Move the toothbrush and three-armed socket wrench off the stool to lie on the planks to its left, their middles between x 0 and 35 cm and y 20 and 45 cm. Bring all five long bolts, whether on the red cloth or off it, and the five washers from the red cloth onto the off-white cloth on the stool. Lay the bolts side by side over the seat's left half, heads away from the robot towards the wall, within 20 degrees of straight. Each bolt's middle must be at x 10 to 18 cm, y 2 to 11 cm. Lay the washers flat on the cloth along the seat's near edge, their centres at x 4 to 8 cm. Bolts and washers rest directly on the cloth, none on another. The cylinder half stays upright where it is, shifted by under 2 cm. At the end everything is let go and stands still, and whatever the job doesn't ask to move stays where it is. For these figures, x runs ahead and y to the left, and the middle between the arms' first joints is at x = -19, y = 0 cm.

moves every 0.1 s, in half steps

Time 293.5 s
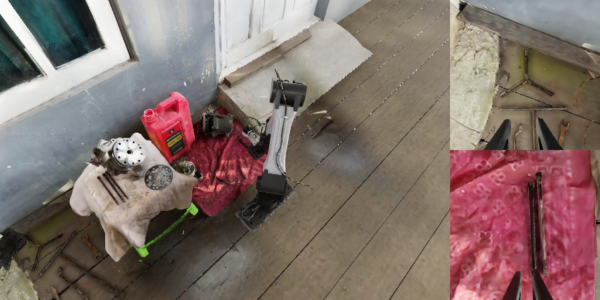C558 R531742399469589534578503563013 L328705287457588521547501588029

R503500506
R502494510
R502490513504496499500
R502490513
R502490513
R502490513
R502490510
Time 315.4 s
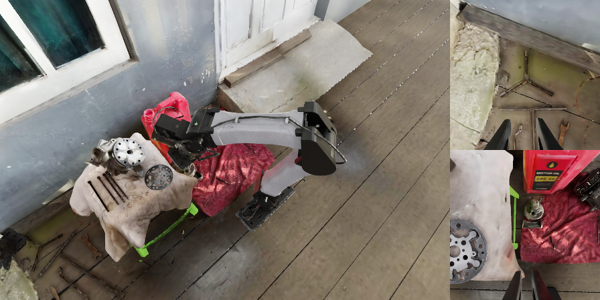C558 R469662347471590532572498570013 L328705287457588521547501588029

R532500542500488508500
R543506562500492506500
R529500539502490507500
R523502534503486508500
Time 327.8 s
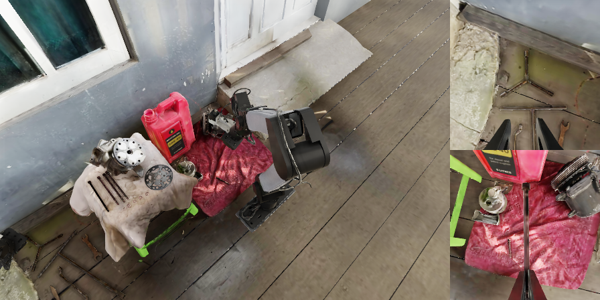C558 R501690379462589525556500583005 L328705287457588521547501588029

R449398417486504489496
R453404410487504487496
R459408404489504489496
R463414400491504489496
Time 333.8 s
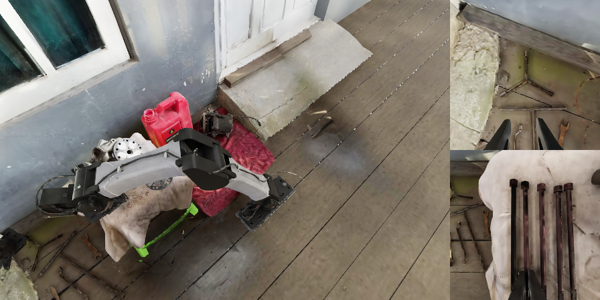C558 R413670313469589532574501567005 L328705287457588521547501588029

R502502510504504499496
R503502508
R504502507
R504502507
R504502507
R504502507
R504502507
R506500506
R504500504
R504500504
R504500504
R503500503
R503500503
R503500503
R503500503
R503500503501502499514
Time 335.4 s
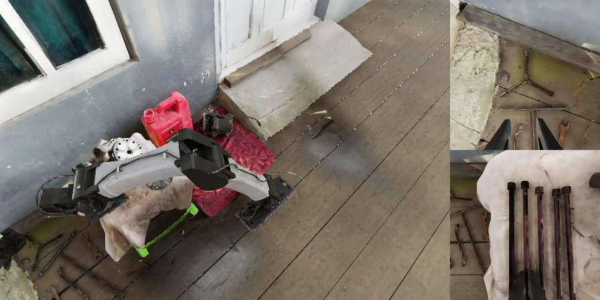C558 R412671314469589534574500567005 L328705287457588521547501588029

R503500503501502499507
hold
hold
R506500500
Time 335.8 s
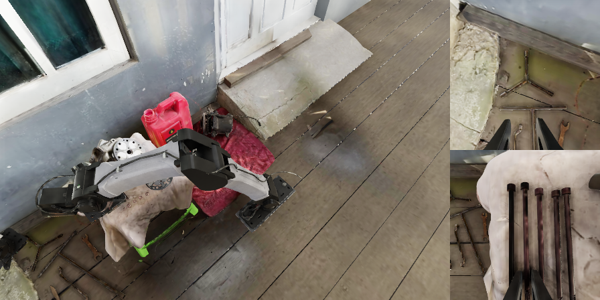C558 R412671314469589534575500567012 L328705287457588521547501588029

R506500500
R506500500
R504476501500500506500
R504454501499502510500
R503430503497502517500
R504406504495502523500
R514402497497502517500
R522402488499500510500
R539410474501500501500
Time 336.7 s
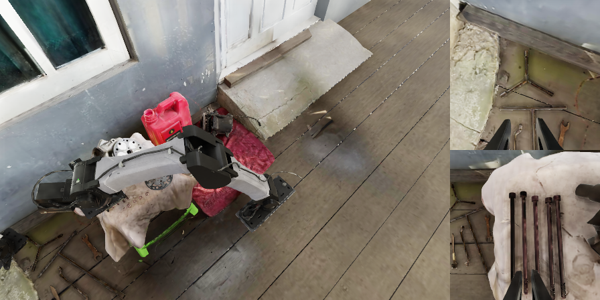C558 R413664314468588534575502566012 L328705287457588521547501588029

R556416465501500496500
R576422456
R581424459
R579422471501502504500
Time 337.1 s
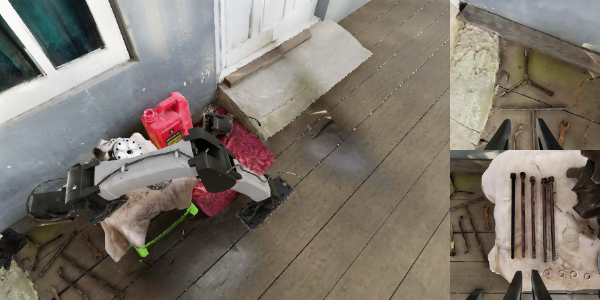C558 R420658307471590534574498568012 L328705287457588521547501588029

R562434488501504504500
R555446492501504504500
R551458494
R551458491
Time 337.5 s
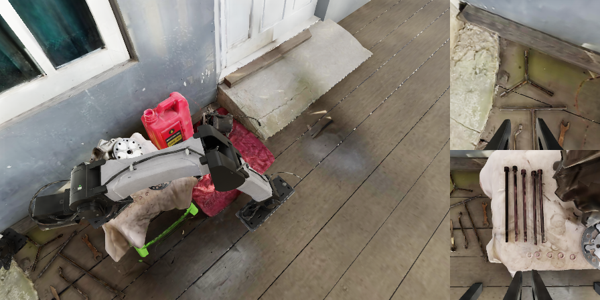C558 R425655306472590534574498567012 L328705287457588521547501588029

R548454488502502507500
R544452492502502507500
R541454495502502507500
R540458497502502507500
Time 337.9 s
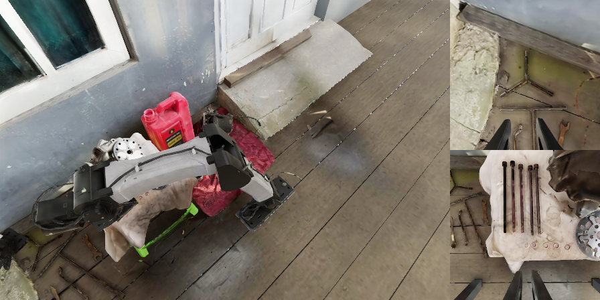C558 R428653304472590534575498567012 L328705287457588521547501588029

R541460495502502507500
R538460495502502507500
R534460497502500507500
R528464500502500507500
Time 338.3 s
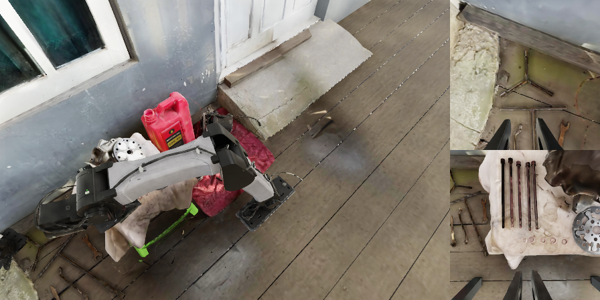C558 R431652303472590535575498566012 L328705287457588521547501588029

R525466502
R525468502
R524466501500502506500
R524466501500500506500
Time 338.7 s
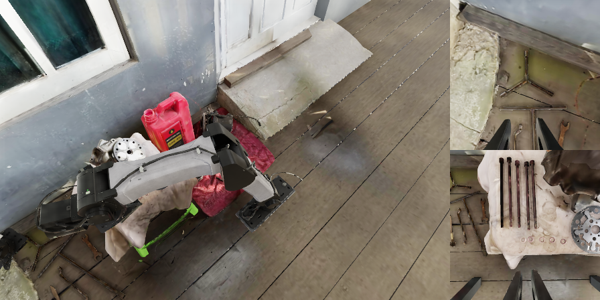C558 R431652303472590535575497566012 L328705287457588521547501588029

R523464503502500507500
R521464501500500508500
R520464500500500508500
R521464501500500508500
R521464501500500508500
R521464501500500508500
R521466501500500508500
R520466500500500508500
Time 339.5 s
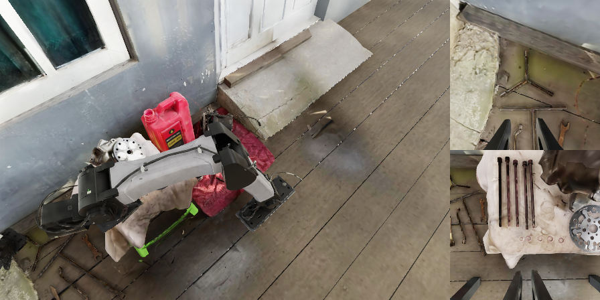C558 R432652303473590535575497566012 L328705287457588521547501588029

R517466500499500507500
R513474498
R511476500
R511476500
R511476500
R511476500
R511476500
R511476500
R511476500
